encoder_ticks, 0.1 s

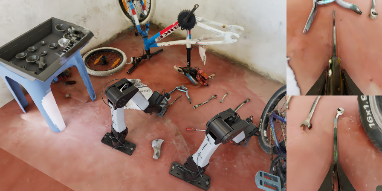R joints -36 100 39 13 -17 -17, 348 -404 14, 68 -15 -71, -22 -98 -1, 9. L joints -25 92 30 15 -3 -4, 335 66 14, 64 -24 -73, -34 -94 1, 33. Camera -431 -162 983, 62 30 -72, 43 -90 -1
1636,3189,2495,2196,1859,1855,9,1768,3099,2393,2224,2014,2002,33

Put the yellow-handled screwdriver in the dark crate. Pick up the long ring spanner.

1666,3106,2486,2153,1840,1902,0,1857,2985,2413,2100,2055,2068,0
